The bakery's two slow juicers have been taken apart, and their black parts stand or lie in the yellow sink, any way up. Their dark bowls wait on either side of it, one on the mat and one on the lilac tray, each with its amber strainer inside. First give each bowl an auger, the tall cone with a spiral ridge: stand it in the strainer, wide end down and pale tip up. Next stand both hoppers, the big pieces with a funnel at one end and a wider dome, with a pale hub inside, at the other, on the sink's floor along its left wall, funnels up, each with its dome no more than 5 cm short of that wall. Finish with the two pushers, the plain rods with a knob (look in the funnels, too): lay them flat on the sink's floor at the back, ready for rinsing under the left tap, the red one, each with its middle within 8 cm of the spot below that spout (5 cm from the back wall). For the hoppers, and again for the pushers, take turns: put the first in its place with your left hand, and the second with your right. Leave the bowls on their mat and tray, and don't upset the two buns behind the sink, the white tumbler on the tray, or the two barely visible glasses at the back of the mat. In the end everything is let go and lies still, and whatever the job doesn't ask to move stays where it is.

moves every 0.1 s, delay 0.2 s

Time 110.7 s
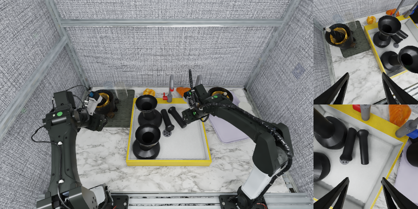C552 R543685368482590539590500543072 L436657347525576560593498464072

R499502499
hold
hold
hold
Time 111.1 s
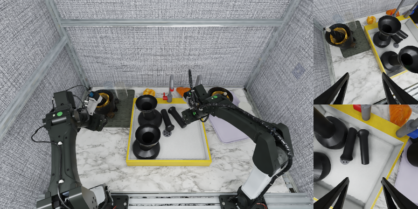C552 R542685367482590539590500543072 L436657347525576560593498464072

hold
hold
hold
hold
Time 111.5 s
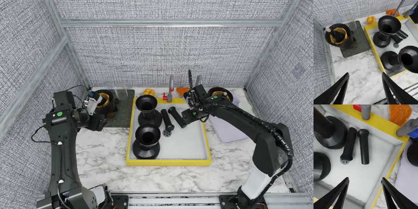C552 R542685367482590539590500543072 L436657347525576560593498464072

hold
hold
hold
hold
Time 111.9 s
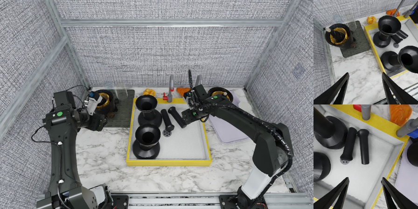C552 R542685367482590539590500543072 L436657347525576560593498464072

done
